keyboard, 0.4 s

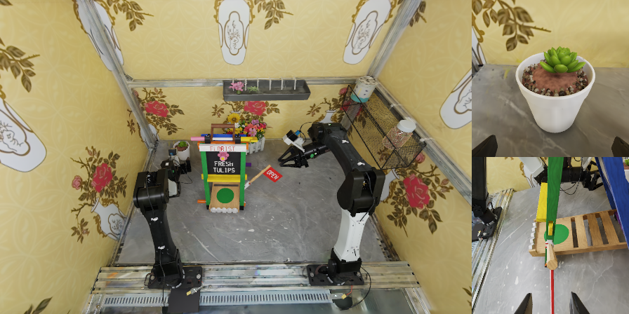R 181 626 507, -90 42 -12, 0 27 96, 31. L -319 812 681, -5 25 97, 100 1 5, 94. Camera 889, -1 76 65, 100 1 0

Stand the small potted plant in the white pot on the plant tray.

L> a2 f8 w30
